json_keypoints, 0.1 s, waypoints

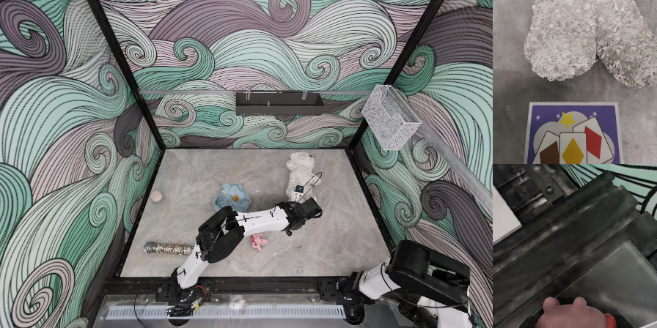R -40 -523 19, 52 -39 -76, -60 -80 1, 52. L 291 -138 88, 64 -21 -74, -31 -95 1, 55. Camera -120 74 881, 64 -1 -76, -1 -100 0
{"right": {"points": [-101.7, -475.7, 110.8, -18.4, -494.0, 19.1, -61.2, -551.6, 19.8]}, "left": {"points": [214.3, -112.2, 176.2, 279.5, -173.3, 87.9, 302.4, -102.1, 87.1]}}

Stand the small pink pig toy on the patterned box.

{"right": {"points": [-101.7, -476.1, 111.1, -21.2, -498.0, 19.4, -58.1, -547.7, 19.8]}, "left": {"points": [206.4, -146.2, 164.7, 279.0, -201.7, 79.5, 297.1, -134.0, 79.5]}}
